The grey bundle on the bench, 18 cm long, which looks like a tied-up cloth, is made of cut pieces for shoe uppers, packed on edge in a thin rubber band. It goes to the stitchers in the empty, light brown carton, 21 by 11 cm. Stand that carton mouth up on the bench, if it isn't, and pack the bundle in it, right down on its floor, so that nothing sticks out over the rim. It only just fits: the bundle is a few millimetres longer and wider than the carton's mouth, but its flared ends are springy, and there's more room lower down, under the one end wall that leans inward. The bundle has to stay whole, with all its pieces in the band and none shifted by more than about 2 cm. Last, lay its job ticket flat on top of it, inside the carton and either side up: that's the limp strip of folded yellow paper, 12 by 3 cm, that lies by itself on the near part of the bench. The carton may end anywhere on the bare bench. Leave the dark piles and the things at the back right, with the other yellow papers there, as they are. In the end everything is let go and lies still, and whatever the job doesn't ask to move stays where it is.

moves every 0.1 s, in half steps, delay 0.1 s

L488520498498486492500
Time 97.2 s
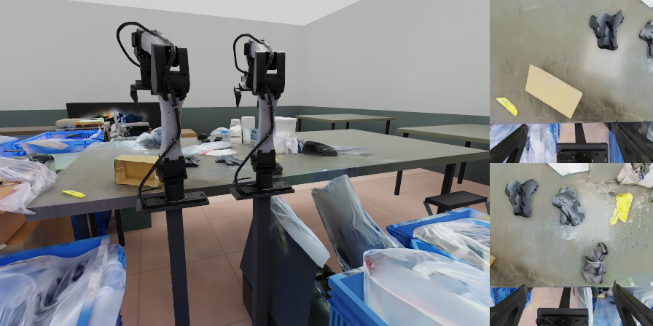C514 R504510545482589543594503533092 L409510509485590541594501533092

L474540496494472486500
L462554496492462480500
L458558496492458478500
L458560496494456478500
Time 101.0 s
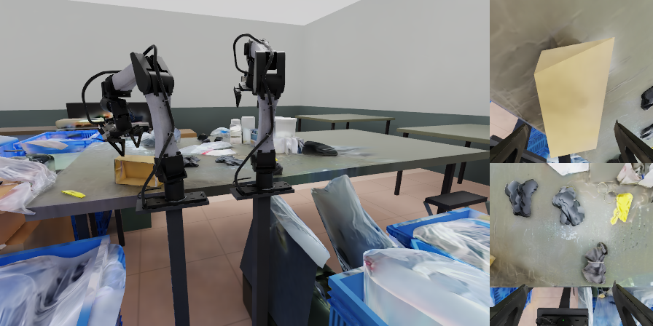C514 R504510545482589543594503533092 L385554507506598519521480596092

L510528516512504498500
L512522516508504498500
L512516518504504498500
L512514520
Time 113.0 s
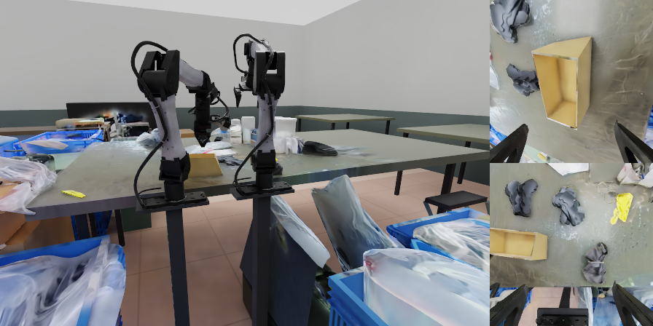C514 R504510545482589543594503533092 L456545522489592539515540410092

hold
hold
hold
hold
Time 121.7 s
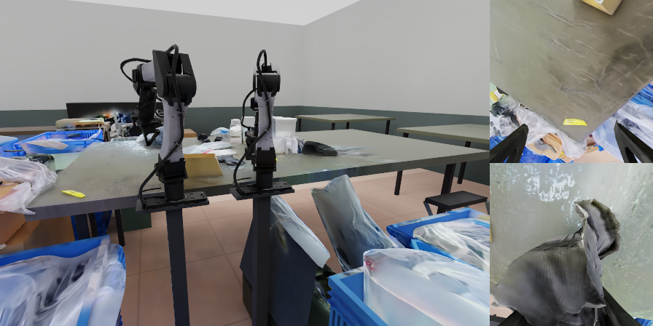C514 R513567546487599507586508550055 L401540501471592526563539433092

R422450503512458514490
R432456502512464514490
R428452503512462516490
R420450499510456516490
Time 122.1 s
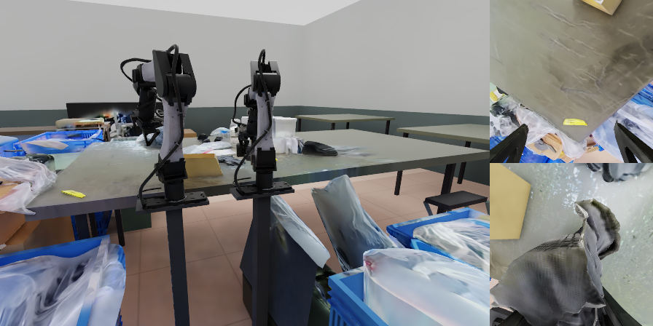C514 R503563545481598506576510564055 L401540501470592526563539433092

R430454501510462514490
R426454501510460516490
R420454497510458516490
R430460499508464514490
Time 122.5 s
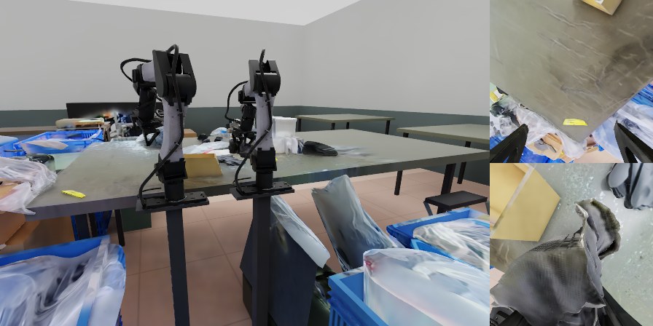C514 R494559544476597505563512577055 L401540501470592526563539433092

R424460495508460516490
R418460493506456516490
R430468495504462514490
R424472493504460516490
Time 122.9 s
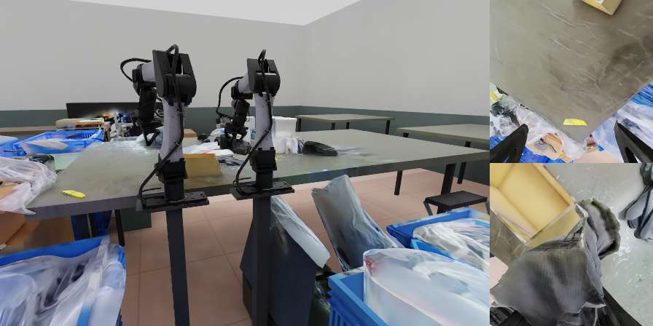C514 R484554543471595504548511587055 L401540501470592526563539433092

R416474489504456516490
R428476491502464514490
R424476489502460516490
R416478489502456516490
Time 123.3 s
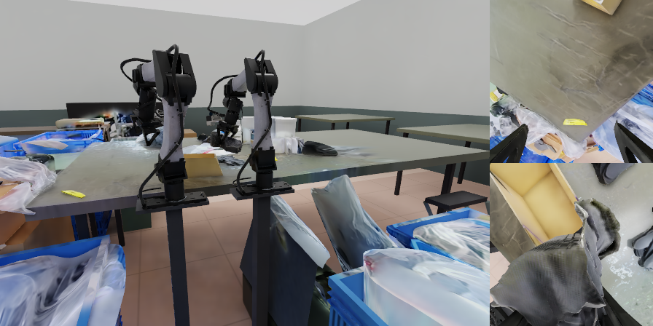C514 R474551543466594500532511594055 L401540501470592526563539433092

R426480489504462514490
R422482485502460516490
R416482487504456516490
R426484489502464516490
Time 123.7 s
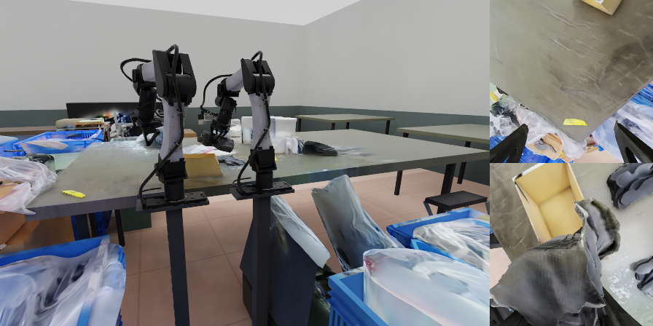C514 R465550542463593495514511598055 L401540501470592526563539433092

R428488485502462516490
R430486487502464516490
R424486485502462516490
R442488486500472512490
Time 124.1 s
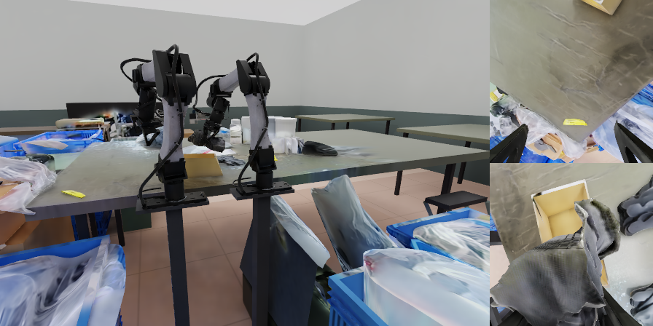C514 R455550541460591491498509600055 L401540501470592526563539433092

R450488486500474512490
R454486488500476512490
R452488486500476512490
R456488484500478510490
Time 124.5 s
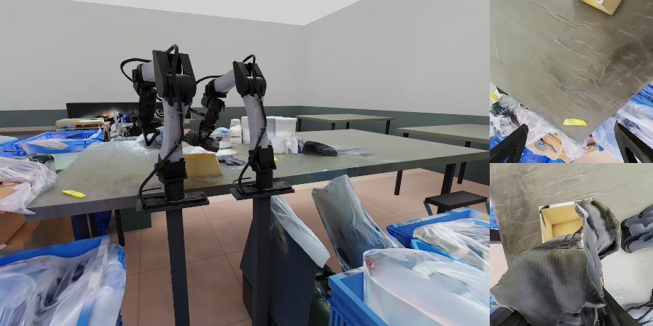C514 R450550540459590488488508599055 L401540501470592526563539433092

R460488484498480510490
R462488486498480510490
R462488486498482510490
R462490486498482510490
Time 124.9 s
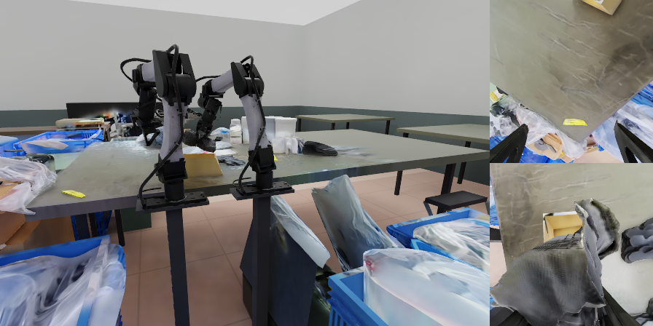C514 R446550540458590486482507598055 L401540501470592526563539433092

R466488486498484510490
R474488486498486508490
R478488488498488508490
R478488488498490508490
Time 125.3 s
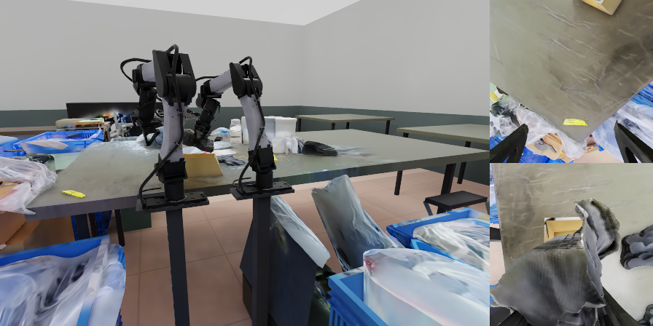C514 R444550540458589485478506597055 L401540501470592526563539433092

R478490488496490508490
R478490488496492508490
R484492490496494506490
R490494492498496504490
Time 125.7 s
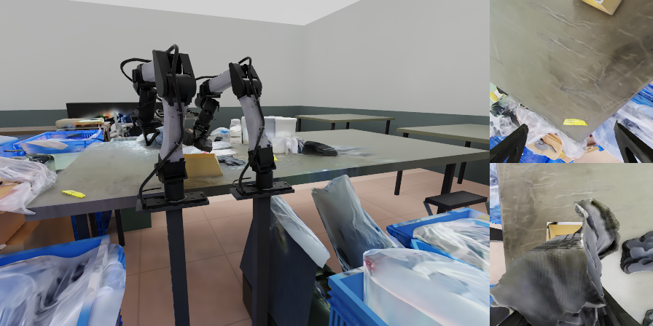C514 R442549539456588483475507597055 L401540501470592526563539433092

R496496496
hold
hold
hold
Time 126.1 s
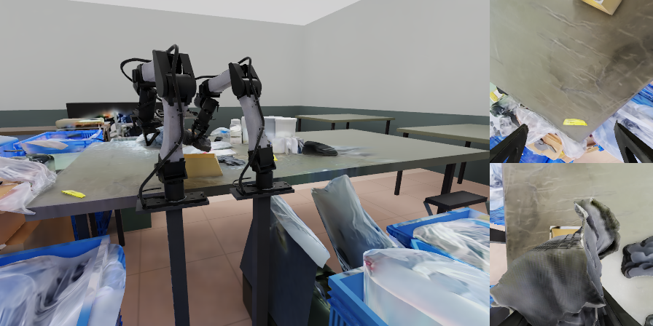C514 R441548538455587481474507596055 L401540501470592526563539433092

hold
R498506498
R496510496500500504490
R496516494
R500520490496500504490
R506526486494500502490
R506526490496500504490
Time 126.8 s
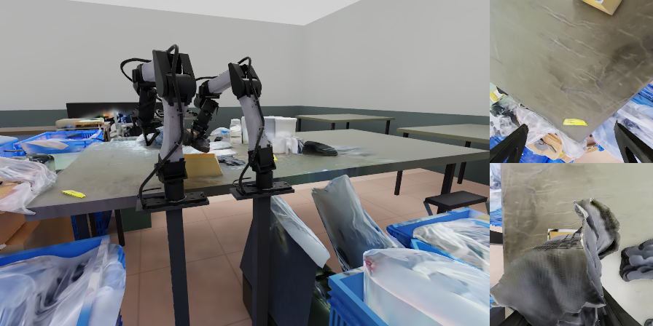C514 R440549538453586482473506596055 L401540501470592526563539433092

R506526490496500504490
R508522492496500504490
R510522492496500506490
R510522494496500506490
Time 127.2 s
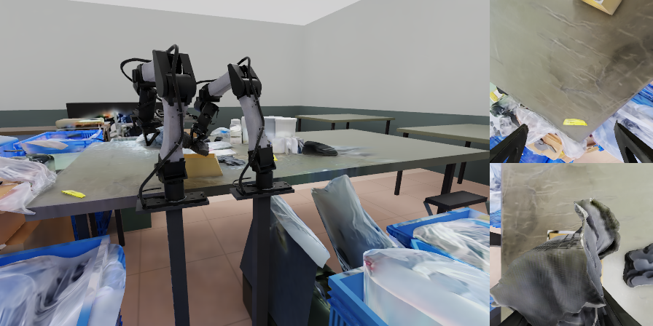C514 R439552538451585480472506596055 L401540501470592526563539433092

R510524492496502504490
R512520496496502504490
R514522496496502504490
R516522498496504504490
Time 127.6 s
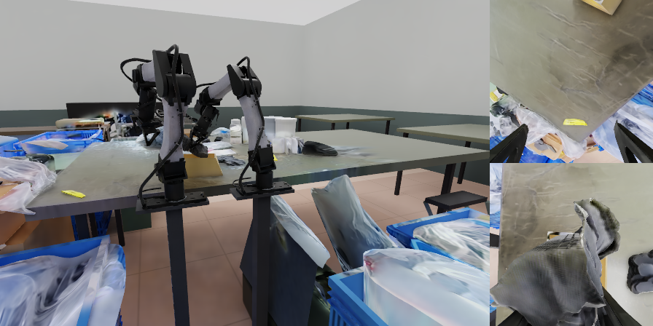C514 R438555537449583479471506595055 L401540501470592526563539433092

R518524498496504504490
R518522498
R518520498
R518520500
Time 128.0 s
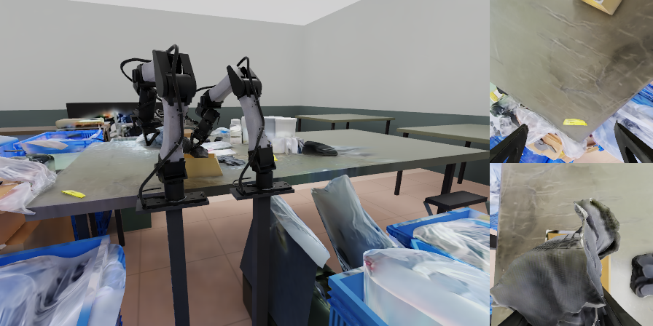C514 R439558537447582478471506595055 L401540501470592526563539433092

R522524500498504502490
R522522500
R522522498
R520520500
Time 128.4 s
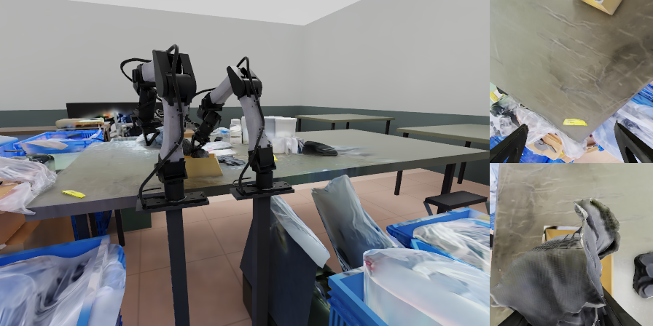C514 R440560537447582478471506596055 L401540501470592526563539433092

R522522500
R524522500
R524522498
R522524498
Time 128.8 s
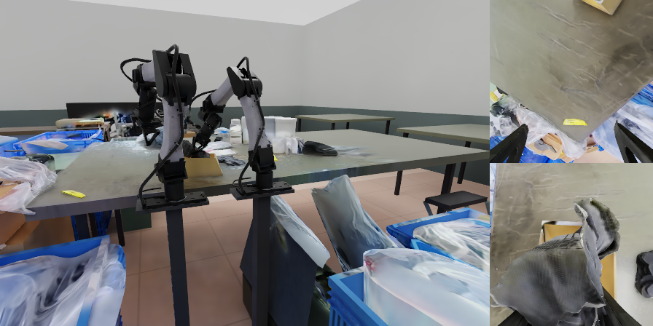C514 R441563537446582479471506596055 L401540501470592526563539433092

R522524498498502498490
R522522498
R522526500500502492490
R522530500500504486490
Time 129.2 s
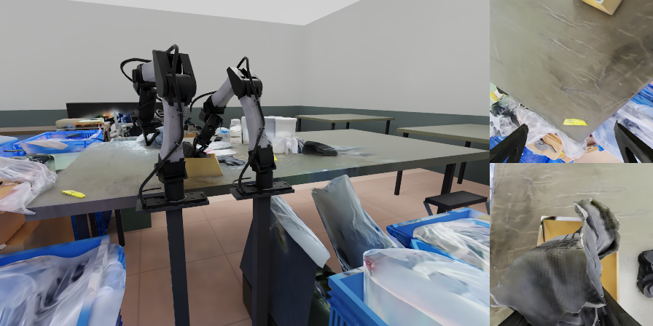C514 R441564537446582479471506595055 L401540501470592526563539433092

R522534502502504484490
R522536502504504476490
R520536502506504470490
R516534502508506464490
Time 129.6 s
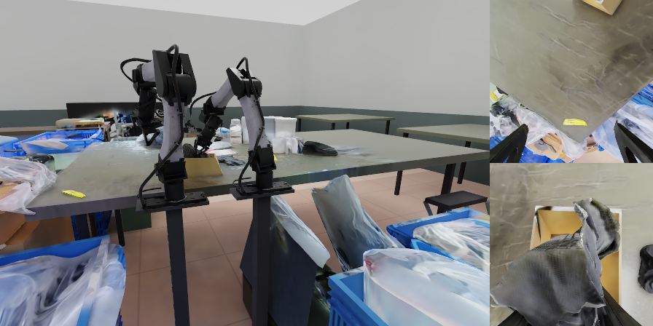C514 R443567538451585480471506596055 L401540501470592526563539433092

R510528508512508464490
R510524512514510464490
R514526514516510462490
R516526514516510462490
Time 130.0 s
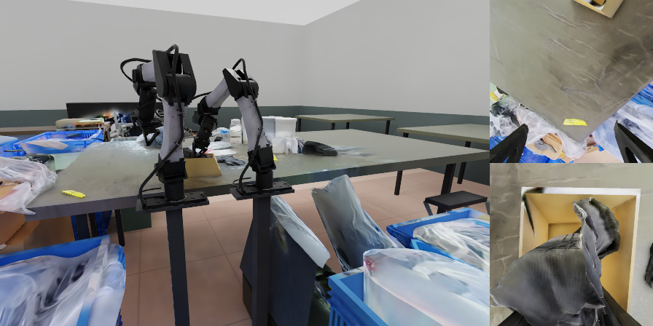C514 R443570537465592484471506596055 L401540501470592526563539433092

R516522514518510462490
R514518514520510462490
R516520514520510462490
R520524514516510468490
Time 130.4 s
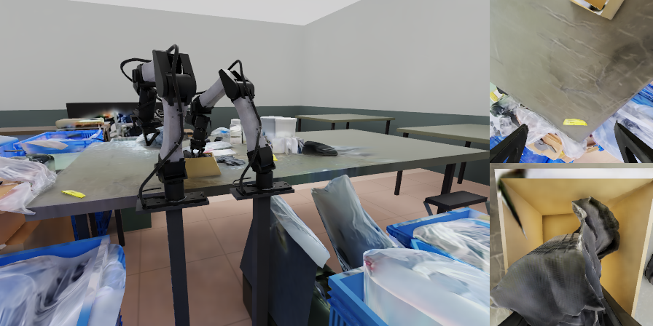C514 R442571537479597490472504596054 L401540501470592526563539433092

R524526514512510476490
R526524512508510480490
R526524512506508482490
R524522512506508484490
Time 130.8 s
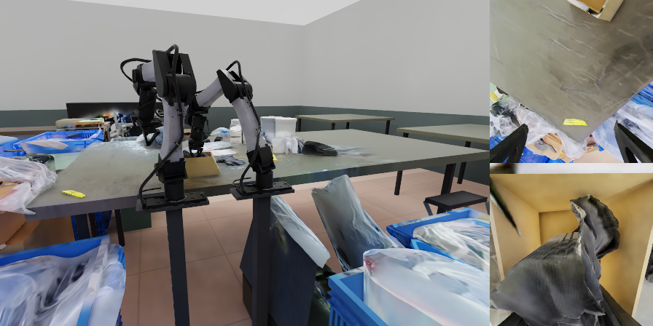C514 R442571538483598493473503596054 L401540501470592526563539433092

R524522512508508484490
R522518510508506486490
R522516508506506486490
R520512506504504490490
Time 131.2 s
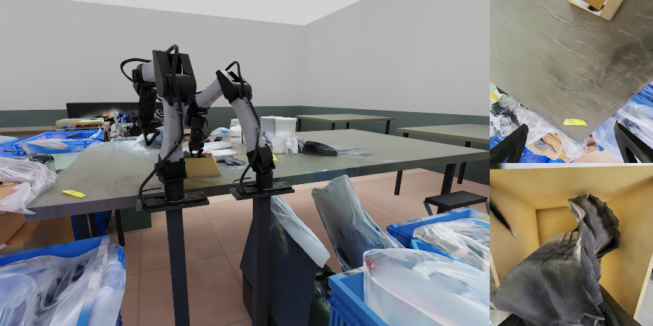C514 R442572538487599494475502597054 L401540501470592526563539433092

R518510506504502492490
R516510504502500494490
R514508500
R510508498
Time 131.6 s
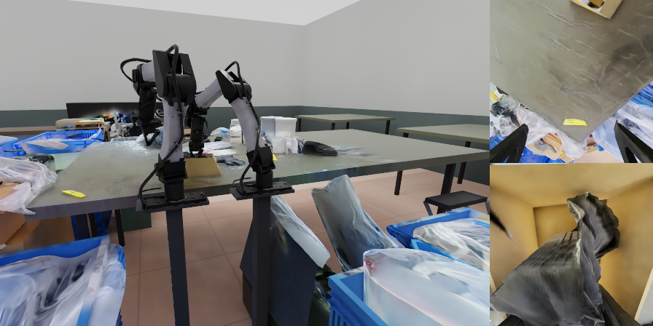C514 R443573538489599496476502597054 L401540501470592526563539433092

R508508498
R508506498
R500500500500500500490
R500500500
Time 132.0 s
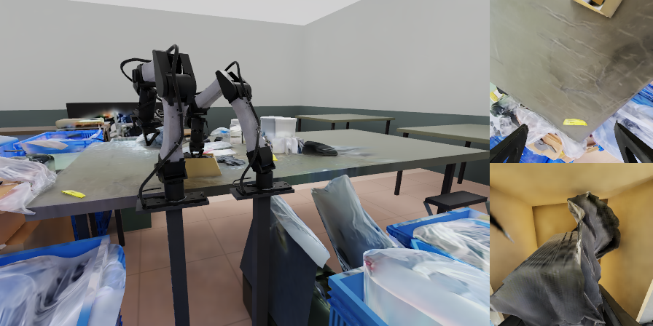C514 R444573539490599496476501597054 L401540501470592526563539433092

hold
hold
hold
hold
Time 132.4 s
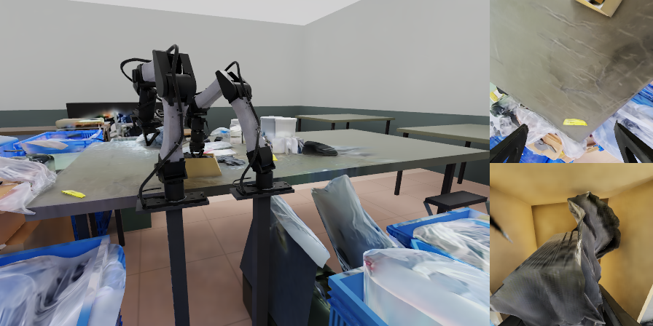C514 R444573539490599497476501597054 L401540501470592526563539433092

hold
R496498498498500502514
R496498498498500502514
R496498498498500502511
R488492496496498508500
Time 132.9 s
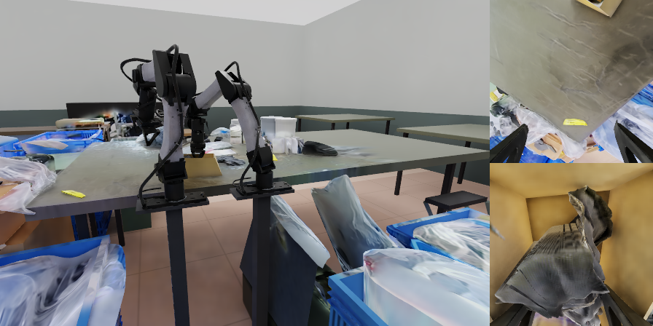C514 R446574539494600498477500597067 L401540501470592526563539433092

R486490494496498508500
R486490494496500508500
R488490496496500508500
R488490498498500506500
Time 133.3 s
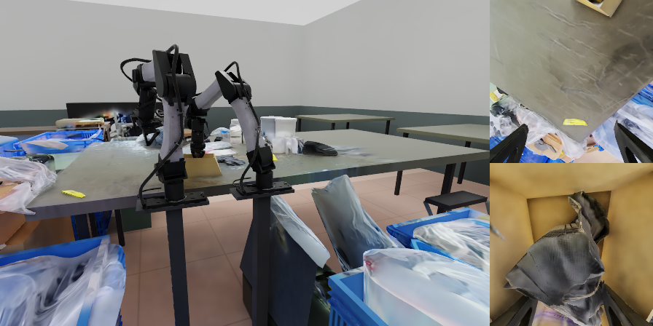C514 R445574539493600498477501597067 L401540501470592526563539433092

R490490498498500506500
R490490500
R490492502
R492492502
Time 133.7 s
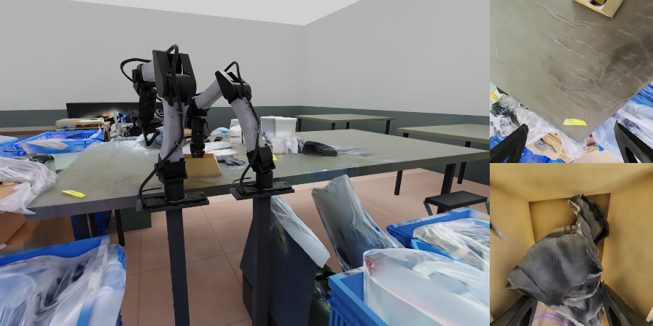C514 R445574538492600496477502597067 L401540501470592526563539433092

R494492504
R496494504
R498494504
R502496504
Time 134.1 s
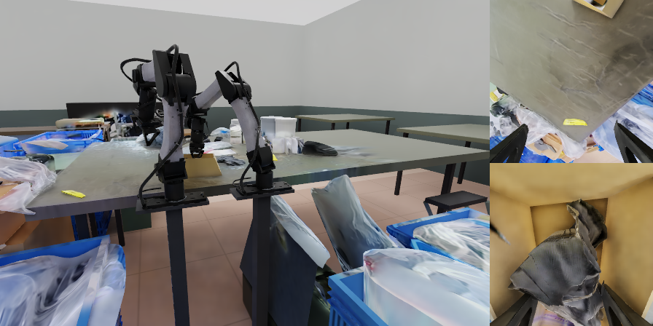C514 R444574538490599495476502597067 L401540501470592526563539433092

R502498504
R502498504
R504498504
R502498504
R502498504
R502498504
R502498502
hold
R502488502
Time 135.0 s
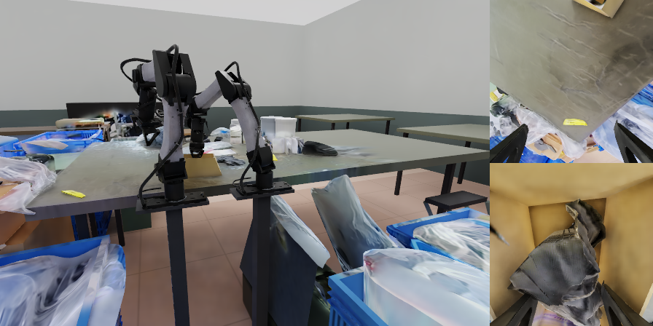C514 R444574539490599496477502597067 L401540501470592526563539433092

R504476502
R502456504
R500442504
R498426508506500504500
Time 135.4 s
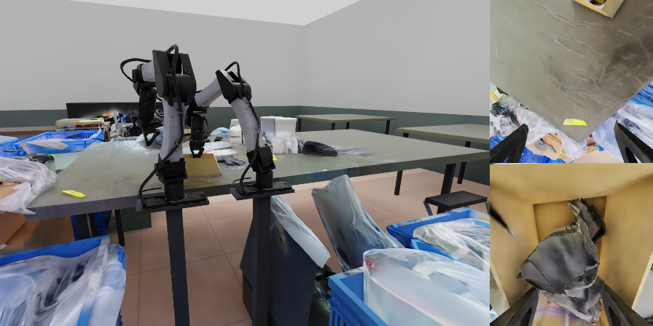C514 R445570538492600495477503597067 L401540501470592526563539433092

R496418508508500504500
R498444506506500502500
R496470506
R500494500
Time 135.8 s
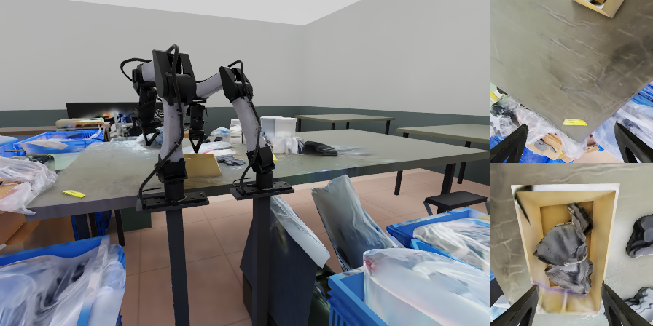C514 R444559540491600498477500597067 L401540501470592526563539433092

hold
hold
hold
R522482504500506500512 L490504494502490496500
R544462512500512500512 L478508488502478494500
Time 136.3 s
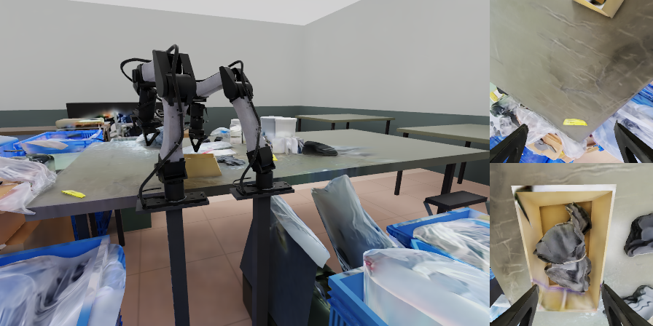C514 R444559540491600498477500597070 L401540501470592526564539434092

R558446522502516502506 L470512484502470492500
R564440530504518504513 L468516486502468490493
R564444530504518504512 L464518486502466490493
R562452528502516502505 L466518488502466490500
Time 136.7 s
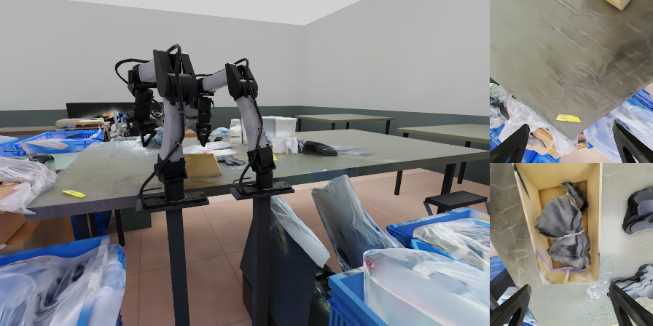C514 R454551542492600498486501599088 L397541498470593522573538443087

R566460528502514502500 L466516488504466490500
R570466529504514504500 L464516488504464490500
R570470527504512504500 L464514488504466490500
R574476525502512502500 L464512490504466490493
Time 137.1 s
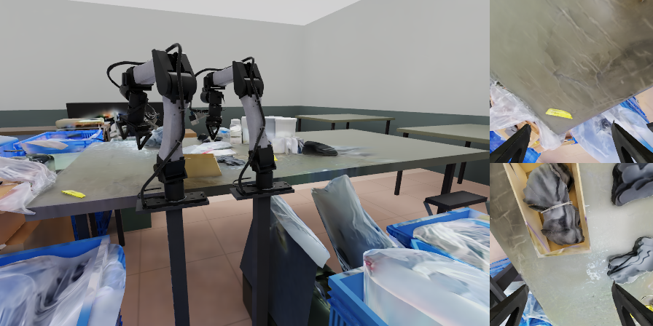C514 R466545547491600500497500600090 L392544495470594517583534457086

R576484521500512500500 L462508492506464492493
R578490523498512500500 L460504494508464494500
R578490523500510502500 L458502496508464494500
R578488523500510502500 L456500494508464494500
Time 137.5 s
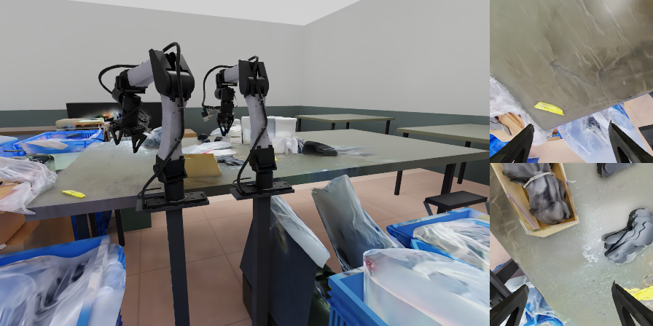C514 R479542552491600501508499600090 L387547492473595512591530472079

R576486521500510502500 L458502494508466494500
R546490514 L452504492508460494492
R518492508 L446506490508456492492
R500496502502494502500 L442508488508452492493
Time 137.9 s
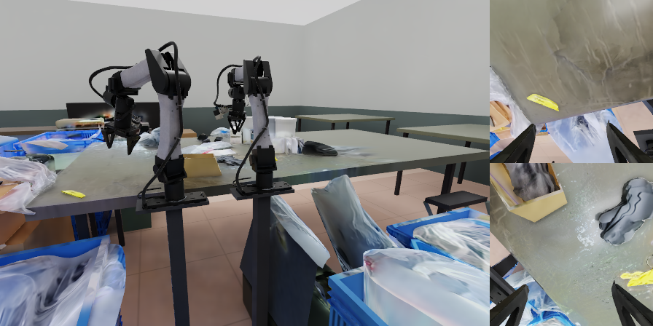C514 R491541555492600501515500599090 L381550489475596508596526490073

R498496500 L442510486508450492500
R498496500 L442510486508448492495
R498496500 L440510484508448490500
R498496500 L442512484508448490494
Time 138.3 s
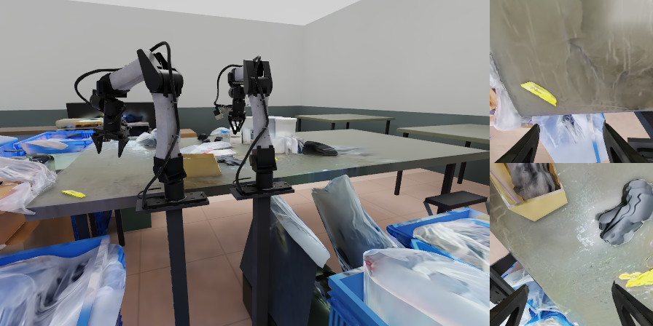C514 R491541556492600502514500599090 L373552486478598504597521515066

L444512482506448490500
L448514482506448488494
L446514480506446490500
L446516480506446490495
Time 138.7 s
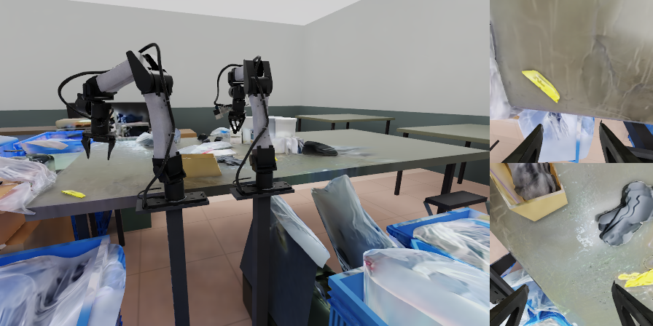C514 R491540555491600502513499599090 L365555482483599500591515540058

L448518482506446488500
L450520482506448488500
L450524482506448490500
L454526484506446490500
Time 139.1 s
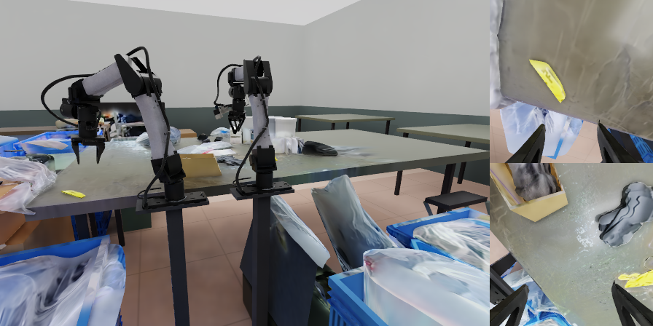C514 R490540555491600502513499599090 L357559479489599498578510562054

L456528484506446488500
L468520490504460492500
L472520490504464492500
L474518492504466494500
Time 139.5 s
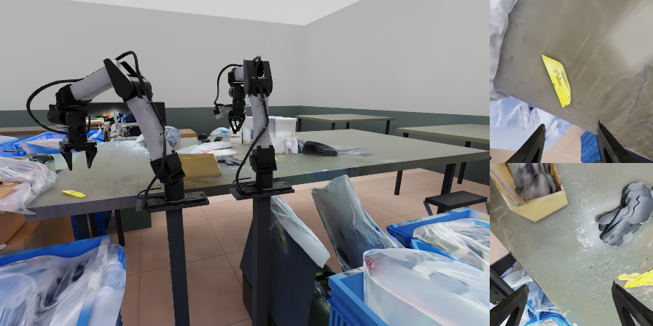C514 R490540555491600502513499599090 L351563476494600497562505578054

L470522492504466494500
L478518492502474494500
L482514494502478494500
L482512496502480496500
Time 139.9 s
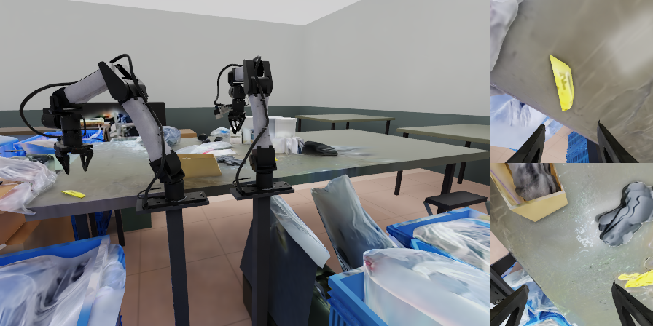C514 R490540555491600502513499599090 L349565475497600498551503586054

L478514494502480496500
L480516492502478494500
L480516492502478494500
L482516494502480494500
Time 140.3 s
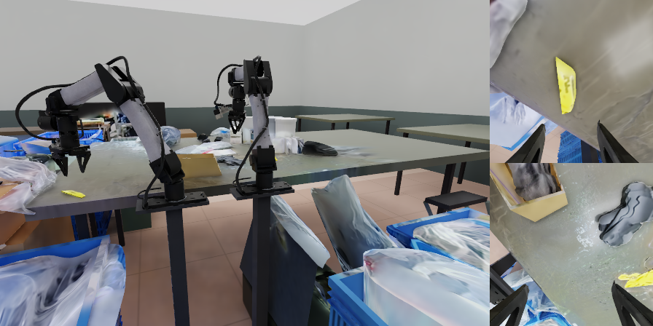C514 R490540555491600502513499599090 L347567474499600498543502590054

L486512496502486496500
L490508496502492498500
L490506498500494498500
L492504498
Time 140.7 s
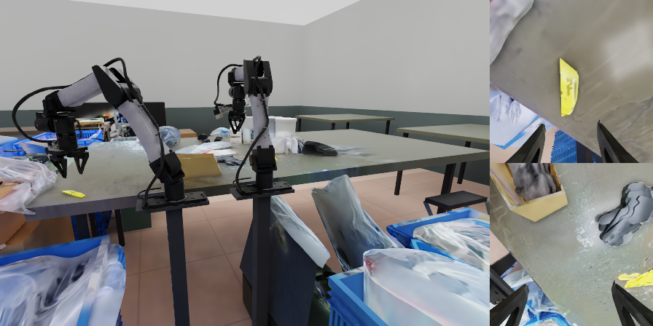C514 R490540555491600502513499599090 L346568474501600499538501593054

L490504498
L492506498
L494506496
L498504496
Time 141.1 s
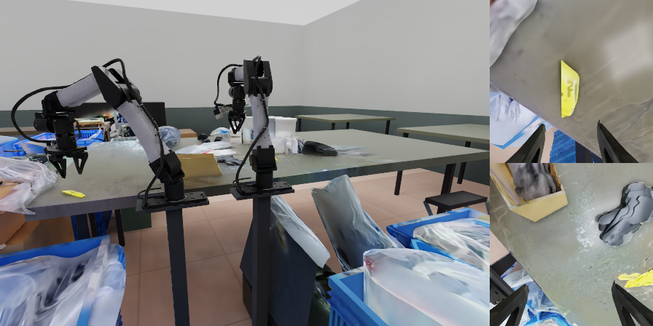C514 R490540555491600502513499599090 L345568474501600499537501593054

hold
hold
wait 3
L504524498500506500500
L508548494500512500500
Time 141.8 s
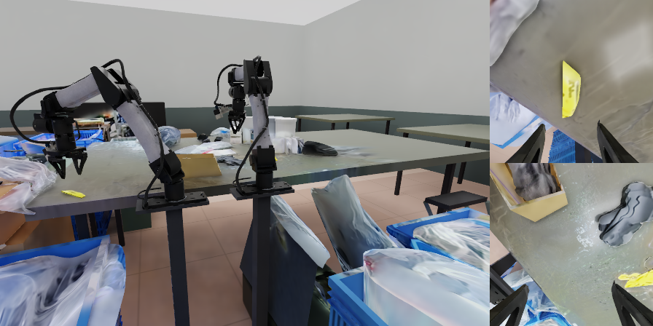C514 R490540555491600502513499599090 L344569474501600499536501593054

L516550492500512496500
L524554490498510492500
L514552496500506496500
L516556498500506496500
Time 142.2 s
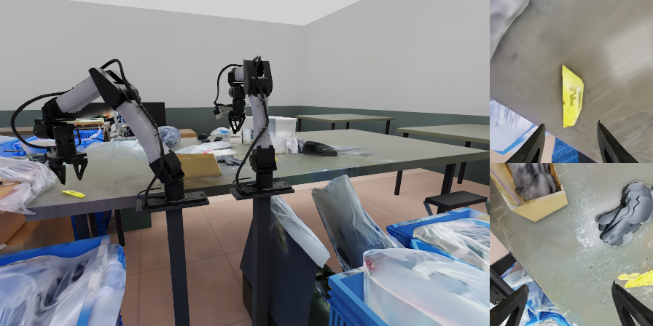C514 R490540555491600502513499599090 L344574473500600499539501592054

L518544496498504494500
L520538496498504494500
L514534496500504496500
L516536496498504494500
